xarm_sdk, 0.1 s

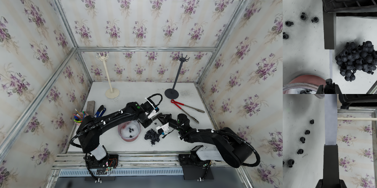R 261 -78 126, 59 77 -24, 16 18 97, 17. L 208 12 144, 20 -27 -94, -81 -58 0, 13. Camera -159 62 874, 65 -1 -76, -1 -100 1
right.set_servo_cartesian([261.2, -77.8, 125.6, 103.8, -1.3, 142.3])
right.set_gripper_position(159)
left.set_servo_cartesian([208.4, 11.6, 143.7, -179.8, -19.4, -54.5])
left.set_gripper_position(123)

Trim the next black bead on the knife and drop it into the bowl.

right.set_servo_cartesian([261.2, -77.7, 125.6, 103.6, -1.3, 142.3])
right.set_gripper_position(0)
left.set_servo_cartesian([190.6, 34.3, 133.5, -180.2, -18.2, -54.5])
left.set_gripper_position(86)
